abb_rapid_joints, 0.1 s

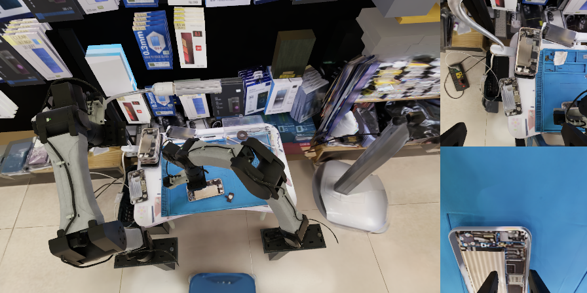R joints 55 120 87 -57 1 -43, 223 66 25, -1 -1 -100, 99 12 -1, 31. L joints 13 78 98 -84 7 10, 277 296 302, 44 -1 -90, 2 -100 3, 92. Camera -151 -7 920, 51 -3 -86, -9 -100 -2
T_ROB_R: MoveAbsJ [54.8,119.8,87.1,-57.4,1.1,-42.6], vmax, fine, tool0;
T_ROB_R: g_MoveTo 31.0;
T_ROB_L: MoveAbsJ [12.9,77.6,97.7,-84.2,7.2,9.8], vmax, fine, tool0;
T_ROB_L: g_MoveTo 92.0;

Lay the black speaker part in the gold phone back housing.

T_ROB_R: MoveAbsJ [54.4,116.1,87.1,-60.9,1.3,-36.6], vmax, fine, tool0;
T_ROB_R: g_MoveTo 29.8;
